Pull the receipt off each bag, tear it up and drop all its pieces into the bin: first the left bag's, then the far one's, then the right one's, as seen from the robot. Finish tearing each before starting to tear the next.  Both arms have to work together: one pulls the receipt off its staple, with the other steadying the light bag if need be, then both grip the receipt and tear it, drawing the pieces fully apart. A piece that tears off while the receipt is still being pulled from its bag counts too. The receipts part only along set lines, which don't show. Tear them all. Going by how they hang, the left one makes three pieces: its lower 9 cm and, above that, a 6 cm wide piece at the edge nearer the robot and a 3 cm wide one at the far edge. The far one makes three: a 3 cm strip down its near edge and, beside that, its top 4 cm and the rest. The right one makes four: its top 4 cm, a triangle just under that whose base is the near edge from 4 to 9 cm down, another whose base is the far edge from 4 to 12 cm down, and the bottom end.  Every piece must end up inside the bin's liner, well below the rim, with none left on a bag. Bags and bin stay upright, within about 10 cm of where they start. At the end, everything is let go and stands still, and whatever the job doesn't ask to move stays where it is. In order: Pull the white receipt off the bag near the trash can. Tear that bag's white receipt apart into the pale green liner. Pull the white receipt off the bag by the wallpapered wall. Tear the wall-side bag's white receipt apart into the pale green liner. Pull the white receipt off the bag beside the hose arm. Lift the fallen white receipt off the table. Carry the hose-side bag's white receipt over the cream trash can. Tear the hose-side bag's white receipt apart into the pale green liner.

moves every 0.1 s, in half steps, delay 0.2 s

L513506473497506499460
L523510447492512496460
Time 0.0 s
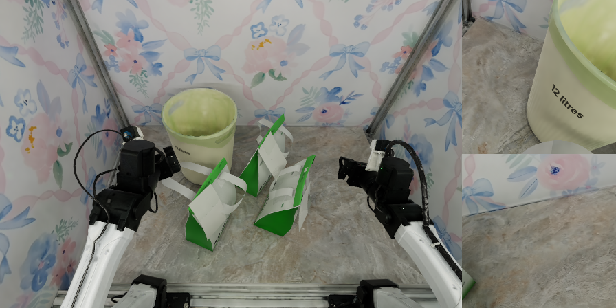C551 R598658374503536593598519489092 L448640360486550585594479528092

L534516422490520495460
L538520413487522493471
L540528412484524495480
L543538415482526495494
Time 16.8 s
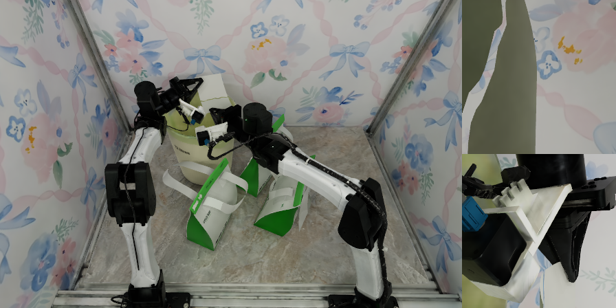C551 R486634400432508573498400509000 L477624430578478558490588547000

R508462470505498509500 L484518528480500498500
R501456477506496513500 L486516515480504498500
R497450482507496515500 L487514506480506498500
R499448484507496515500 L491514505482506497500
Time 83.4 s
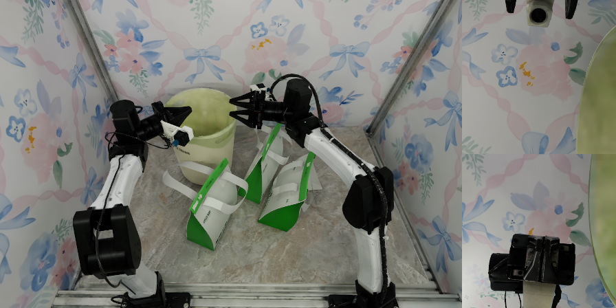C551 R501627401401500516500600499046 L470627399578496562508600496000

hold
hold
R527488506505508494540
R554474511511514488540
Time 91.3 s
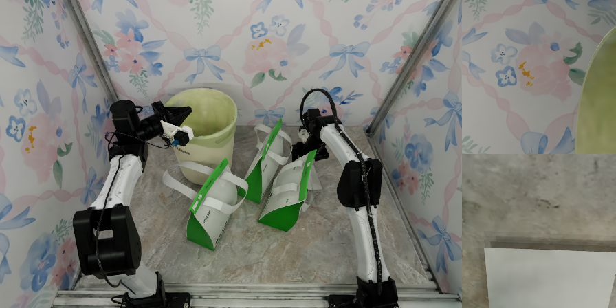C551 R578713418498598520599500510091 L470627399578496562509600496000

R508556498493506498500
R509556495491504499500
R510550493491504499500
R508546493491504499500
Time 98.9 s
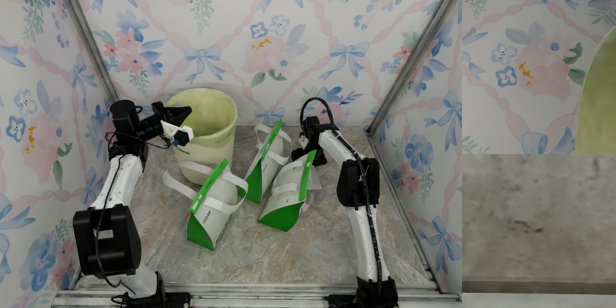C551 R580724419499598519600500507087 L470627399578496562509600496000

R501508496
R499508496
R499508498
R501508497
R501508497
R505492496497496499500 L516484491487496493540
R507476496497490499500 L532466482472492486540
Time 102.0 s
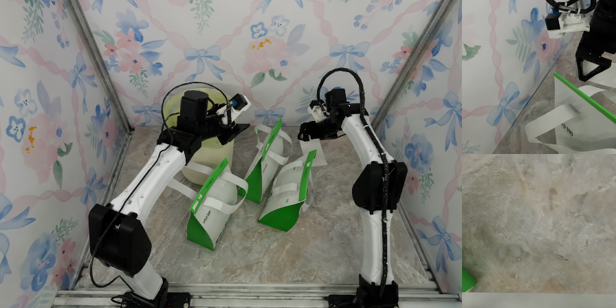C551 R577686426473585545596518523087 L510633394570531564554535424046

R491350505536498516500 L527504498480494489500
R487344504539498517500 L527506500476490489500
R484334501541498523500 L543504497467488483500
R487344498538498520500 L537504499472490486500
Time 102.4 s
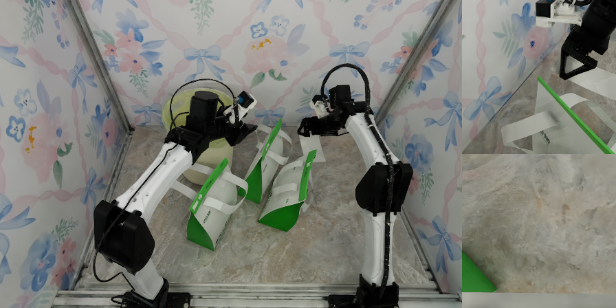C551 R575678427468580550594523524087 L515635393570535562559522422046

R491352497536498516500 L526508496482494489500
R489342493539498517500 L527510498476490489500
R492356494536498516500 L521506500482490491500
R487338492540496521500 L537508499472488486500
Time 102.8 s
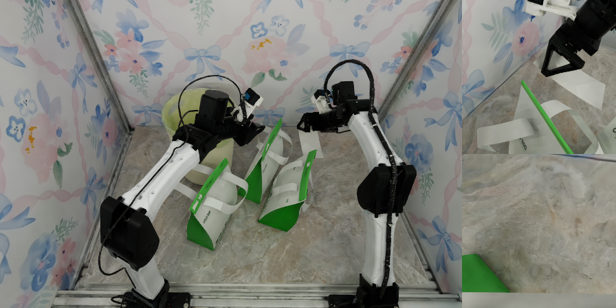C551 R573672427463576554593528525087 L521636392570538561563509422046

R491350490537498518500 L530508497480492489500
R487340485538496520500 L542506495472490486500
R489356485534496517500 L529504497479492488500
R485344479538494520500 L541504496472488484500
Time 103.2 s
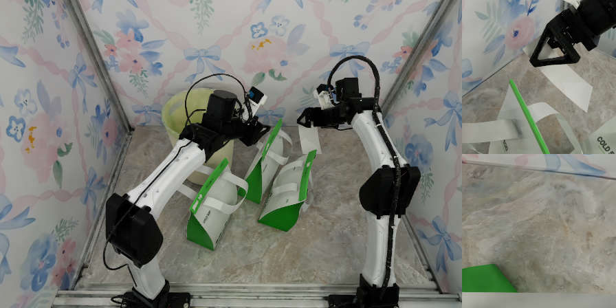C551 R572665427458570558591532526087 L526637391569542559566497425046

R490354482536496516500 L529506497479490488500
R488334474539494519500 L541508496472488486500
R493348477536496516500 L530508497480492489500
R489334470538494520500 L542506495472488486500
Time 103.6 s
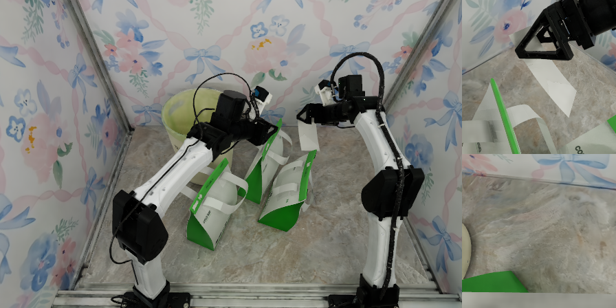C551 R570659426453565560588537529087 L531638390569544557569484429046

R492350473536494516500 L530506497479490488500
R489346464535492518500 L542508493472488486500
R494356466534494515500 L528508496480490489500
R491352457533492517500 L541508496474488485500
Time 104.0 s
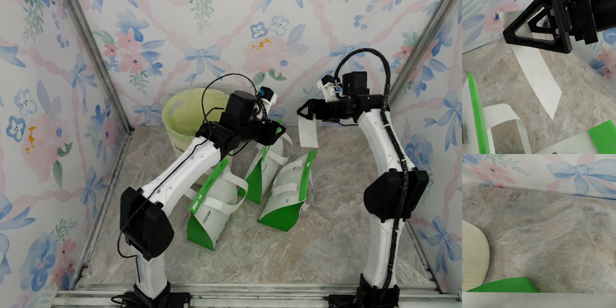C551 R569652425449560561586541531087 L536639389569547555571472435046

R494366462529494514500 L530508497479490488500
R491366457528492516500 L536504495477490486500
R490366455528492516500 L538504494476490484500
R491364450530492516500 L540500494476490484500
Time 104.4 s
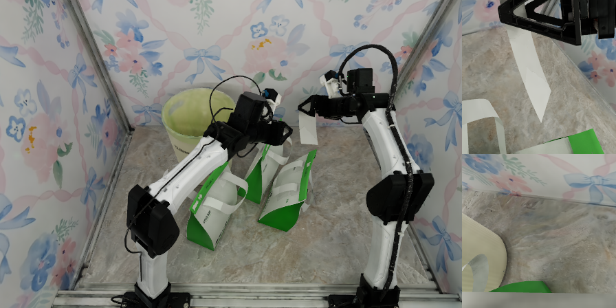C551 R567647423444556561583545533087 L542641387570549552571461442046

R493368452529492512500 L532502494482492489500
R495374456528492510500 L525498494486494490500
R496382461528494510500 L520494496489494491500
R497386463528494508500 L520490496491496490500
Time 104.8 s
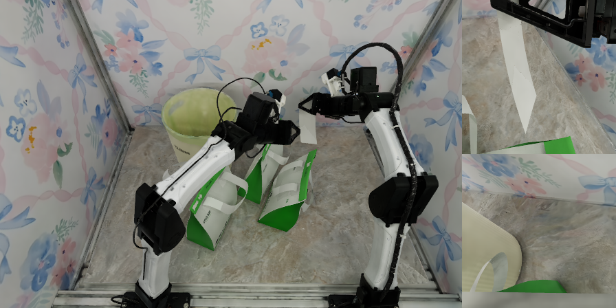C551 R566642420440553561580549535087 L547641386571550550571451449046

R496388461528494508500 L520488498493496490500
R496386461528494508500 L522492495493496490500
R498384461528494508500 L522494495493496490500
R498386461528496508500 L520494498495498491500
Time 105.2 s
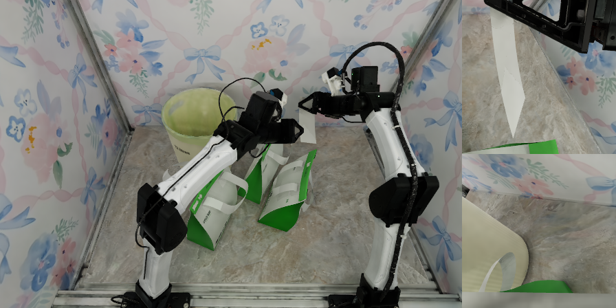C551 R565642420438552560578551536087 L548639385572549549570446453046

R501388462529496506500 L515494502498498494500
R501388462529496506500 L512494505
R501392464528496504500 L510494505
R502398466526498504500 L509496503
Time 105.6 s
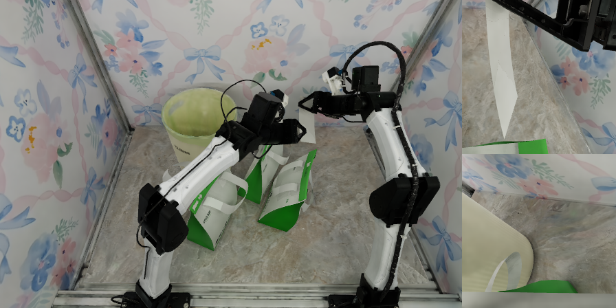C551 R565640419437550559577552537087 L550639384572549549569443456046

R503400468526498504500 L509498503
R501404470526498502500 L509498501
R501420475521498502500 L505496503
R500450485515498502500 L503494501
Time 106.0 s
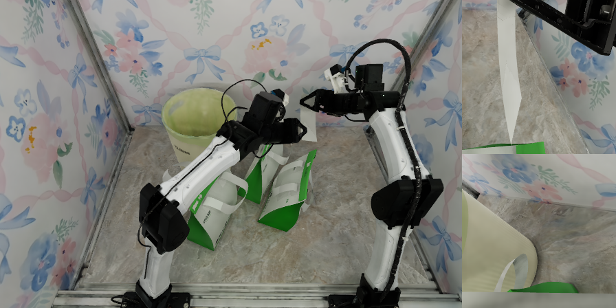C551 R566634417436546562576551540087 L551639384572549549569442456046

R499476496508500500500 L501494502
R501494502 L501494502
R501504504 L501496502
R501504502
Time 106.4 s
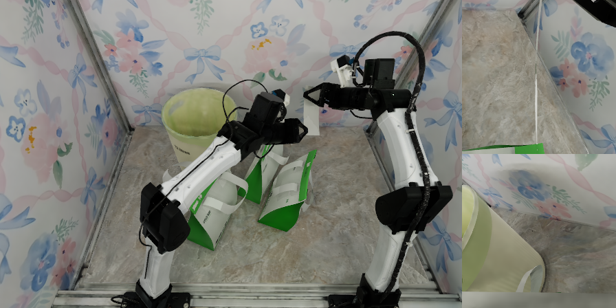C551 R565627415435541564575549544087 L551639384573548549568442455046

R501504502
R501504502
R501504502
R501504502
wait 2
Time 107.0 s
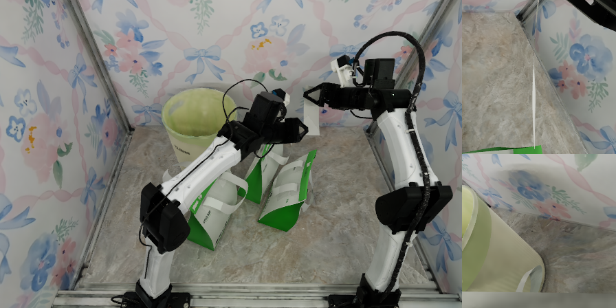C551 R565627415436542564575549544087 L551638384573548549568442455046

hold
hold
hold
L515516514
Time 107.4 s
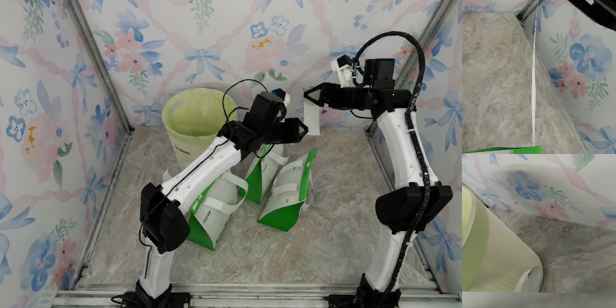C551 R566627415436542565576548544087 L551638384573548549568442455046

L527528527
L532534530
L534538527497500503500
L529528520
L528512514
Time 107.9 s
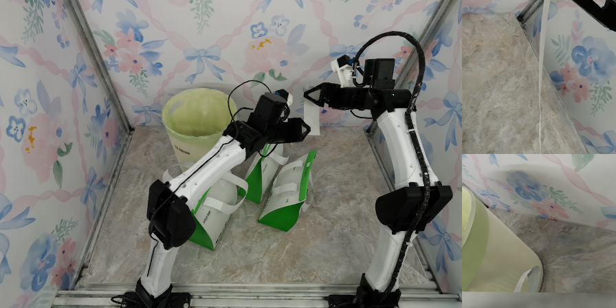C551 R566627415436542565576548544087 L555644389572549549569443456046

L520512504
L516514503
L516514505
L514514506
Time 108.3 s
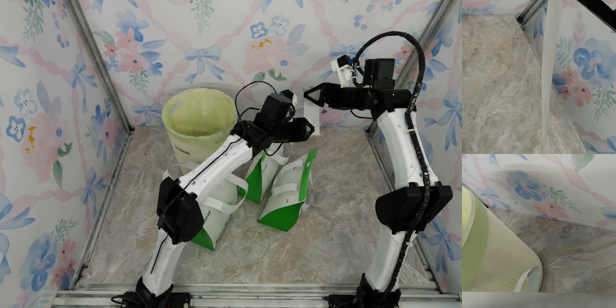C551 R566627415436542565576548544087 L559644391573547549568443455046

L506506500
L498500492496500501500
L495498491
L495502491
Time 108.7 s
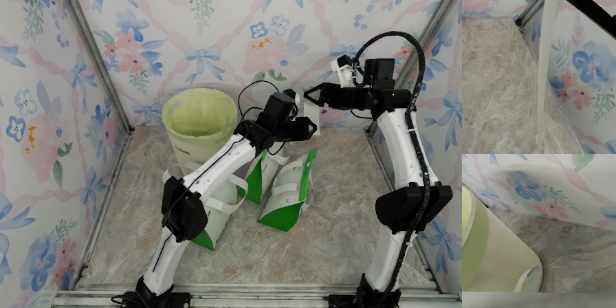C551 R566627415436542565576548544087 L561644392573547550568442454046

L495502491496500501460
L495502491497500503460
L495502491497500503475
L495502491
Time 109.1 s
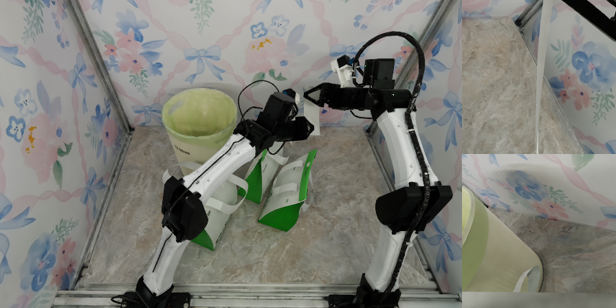C551 R566627415436542565576548544087 L561644392573547550568442455002

L498502492
L498500492
L498500492
L498498492
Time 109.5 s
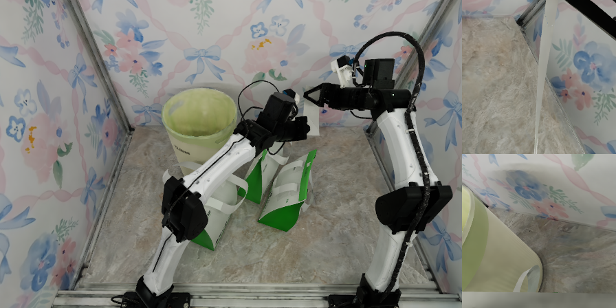C551 R566627415436542565576548543087 L560644392572547550569443455000

L498498492
L498498494
L498496494
L498496494
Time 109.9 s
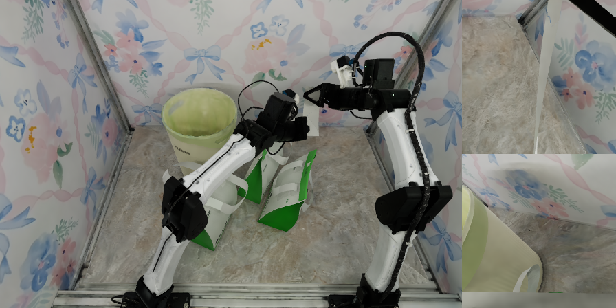C551 R566627415436542564576549543087 L560645392572548550569443456000

L499496496
L499496496
L501496496
L501498497
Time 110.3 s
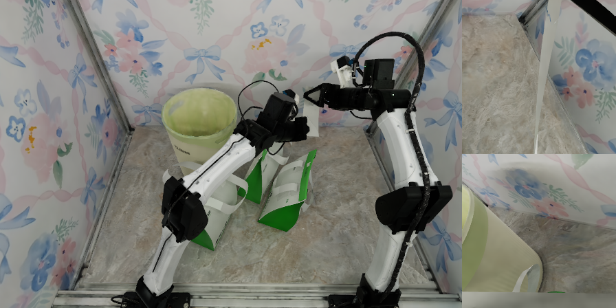C551 R566627415436543564576549543087 L560645392572549550569443456000

L501498497
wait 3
R501498502500500500514
R501498502500500500506
hold
L499494504
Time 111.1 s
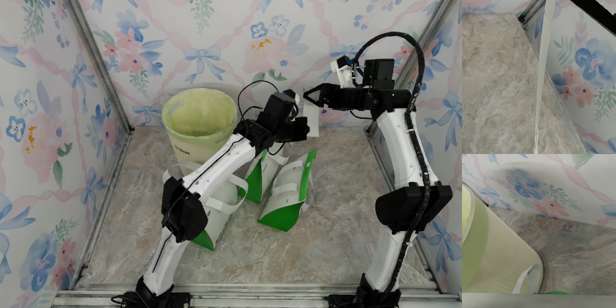C551 R566627415436542564576548544091 L560645391572550549569443456000

R500504500 L498492507
R501506502 L498494507
R510496478 L496492508505500496500
R522486456496496499500 L492492509505502496500
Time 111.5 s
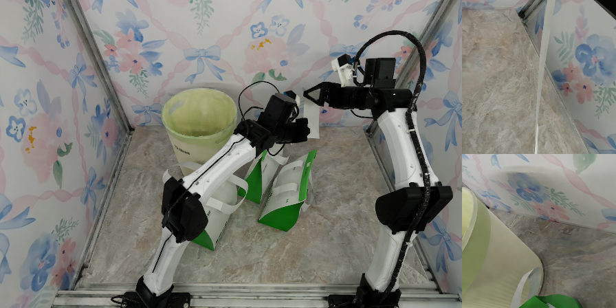C551 R566625415436541565576548544091 L560645391572550549569443456000

R533476446496496501500 L480478508511504495500
R541462437500498500500 L467462508515506495500
R529464453501498504500 L443446518531510499500
R512478471499498504500 L429434528544514501500
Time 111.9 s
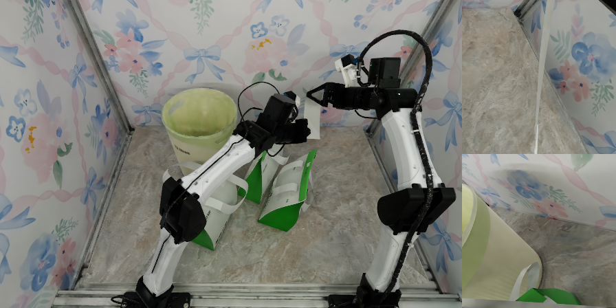C551 R570624412437542565576548544091 L559645389574549547567442454000

R480502489490494516460 L422438531552516505500
R460516500483492526460 L426446531555518508500
R449518505477490532473 L429456528556518512500
R445518506475490535494 L432462525557520514500
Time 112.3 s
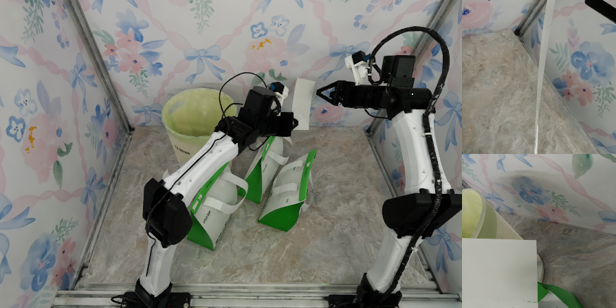C551 R571620410435538565574550545052 L546635393576540551565453440000

R439510506477488534500 L430462524557518516500
R440510508477488534500 L427458523559518515500
R443518511475488533500 L427458521559518515500
R443524513470488532500 L426460519560516517500
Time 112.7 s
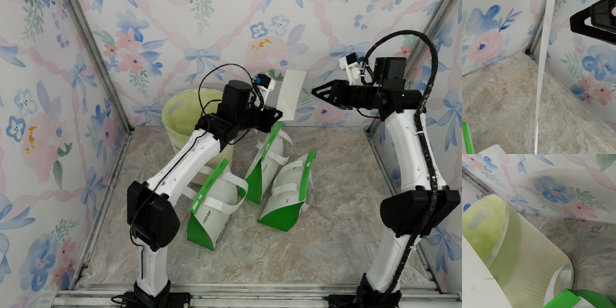C551 R564620411427533560564564543047 L535630397578533554562473426000

R441524512470486532500 L428466516560516517500
R438520511470486530500 L429474514560514519500
R437510507472484532500 L430480509560514519500
R437504507474484531500 L431480507560514519500
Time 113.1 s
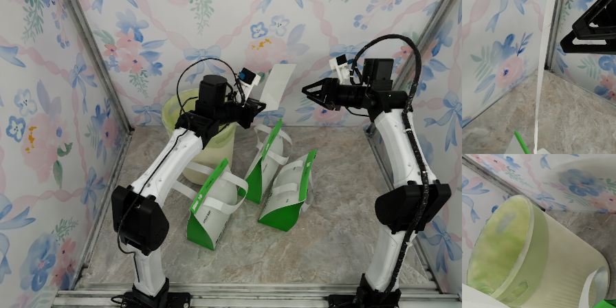C551 R557622413420528552552577538047 L522625400579524556558497419000

R436498503475484529500 L434480504560514519500
R436494503477484528500 L436482503561512521500
R435494499477484526500 L437486501559512521500
R435498499477484526500 L439488498559510521500
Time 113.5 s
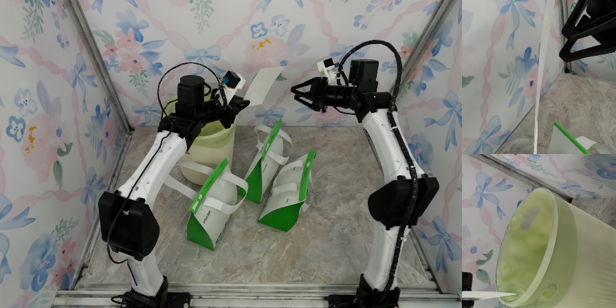C551 R548623415413522544539587532047 L510622401580516557553523419000

R435498499478484524500 L440494496557510522500
R433500500478484524500 L442498495558508524500
R432502498477484522500 L444498494556508525500
R431502494477484522500 L444498496556506526500
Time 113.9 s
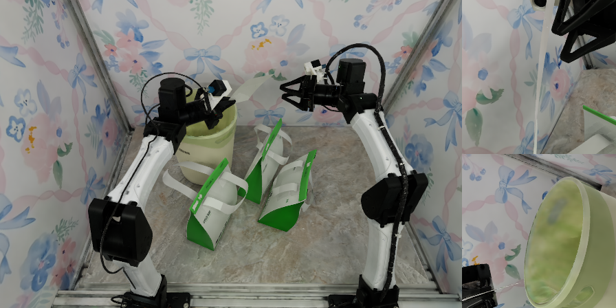C551 R539622415408516537526593526047 L500621400581510557547549426000

R431506492477484520500 L446498494554506527500
R432512492476484518500 L445500492554504527500
R432520492475484514500 L446504489554504527500
R433528494474484512500 L446504488554502527500
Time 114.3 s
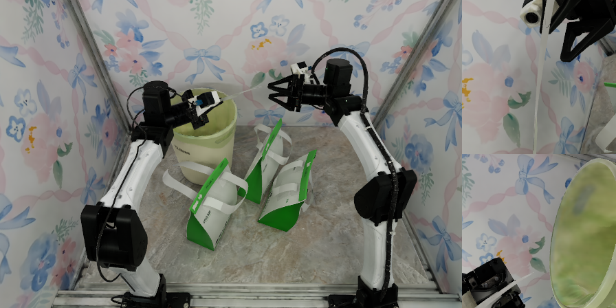C551 R529620413405509529515597520047 L491620398582504557538571441000

R434528491476484512500 L450506486553500528500
R437520486480484510500 L452506488553498528500
R439514479482484510500 L455510489553496528500
R440514477484484509500 L453512491553496528500
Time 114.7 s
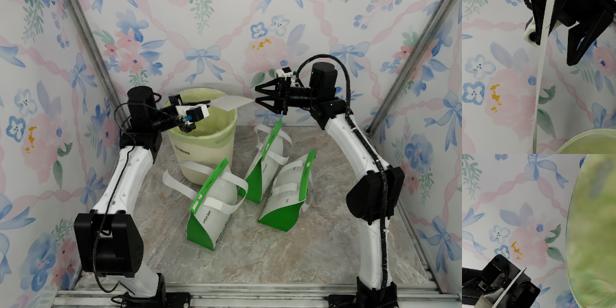C551 R519623412402506521508599512047 L484619395582500558528588461000

R442520474481484508500 L456522501548492527500
R444530474481486506500 L458528507544492526500
R459534483482490503500 L472524511531492518500
R466532485484492503500 L478530515523494514500
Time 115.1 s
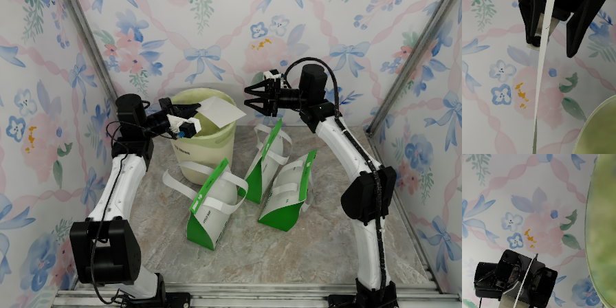C551 R510622407401502513503600508047 L477621393580496559517597484000

R474520485490492503500 L484534517516494512500
R476516484490494503500 L483540518512494511500
R478514484492494502500 L483538520507494508500
R478514482492494500500 L485532519504494505500
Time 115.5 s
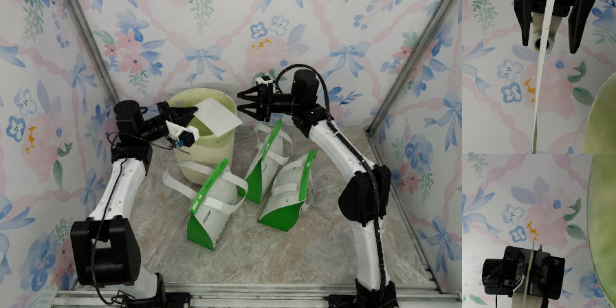C551 R506625406400501510501600503047 L476624393580494560511599495000

R480512481494494500500 L487526519501494502500
R481512481494494500500 L487524519
R481516481492494500500 L487524519496494501500
R481516481492494500500 L487524519494494502500
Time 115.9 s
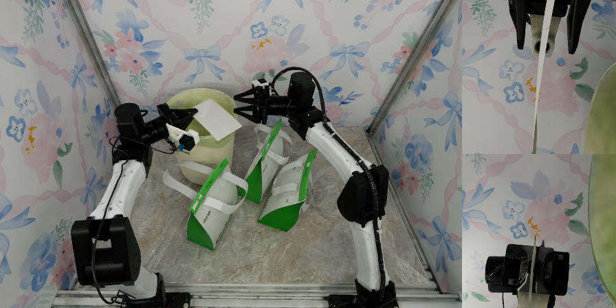C551 R504626404400500508500600502047 L476624393580493560509600499000

R484510482494496500500 L487524519494494500500
R489500485 L488524516494496500500
R492498488 L490524516492496500500
R495498489 L494520514494498500500
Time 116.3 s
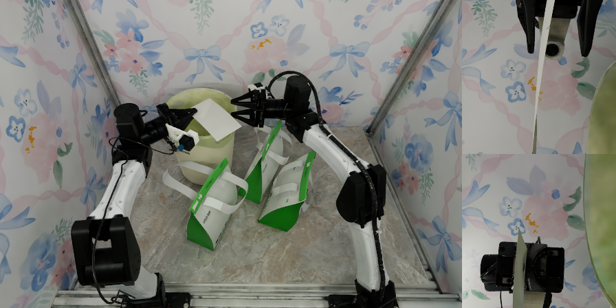C551 R502629403400501506500600499047 L475625393580493560508600500000

R496498489 L497512509
R495498489 L499504503
R497496490
R499490490
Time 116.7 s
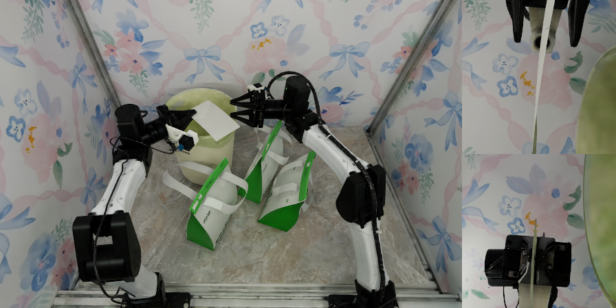C551 R501630403400501506501600498047 L474628395579495561508600497000

R502488493
R503488495
R503488497
R501490497
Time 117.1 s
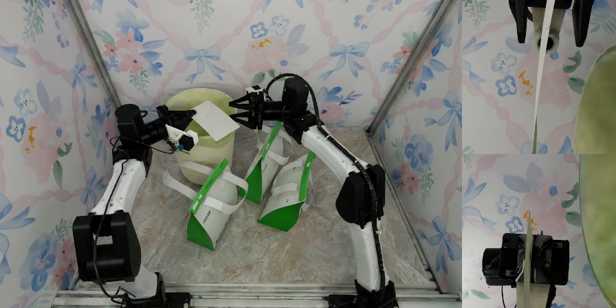C551 R501630402400501505501600497047 L474628395579495561508600497000

R500496500
hold
hold
hold
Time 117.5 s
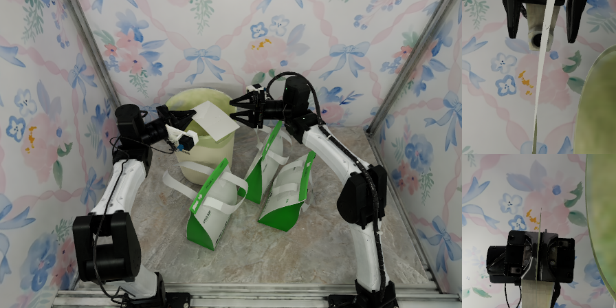C551 R501628401400501505501600498047 L474628395579495561508600497000

R474514504496500499500
R448528508493502498500
R426524506493500498500
R418532511493502498500
R441538518492502496500
R470540524490504495500
R492538528490506495460
